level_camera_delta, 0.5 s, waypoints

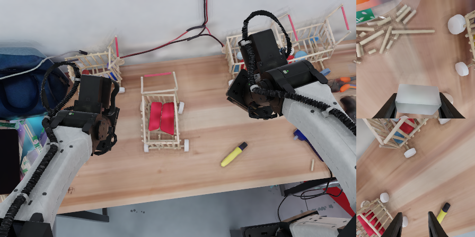R 149 683 288, -10 95 29, 84 24 -48, 34. L -182 750 243, -9 94 33, 21 -30 93, 53. Camera 816, 0 94 33, 100 0 0

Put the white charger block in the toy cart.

R499503501498500500501 L493485498539549572495
